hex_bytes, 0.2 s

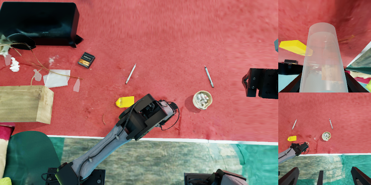R 326 487 214, 3 86 50, 100 1 -6, 92. L -19 1019 244, -61 76 21, -26 5 -96, 64. Camera 1105, 0 94 35, 100 0 0

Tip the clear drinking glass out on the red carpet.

8008008008008008000007FD80780780580A800916
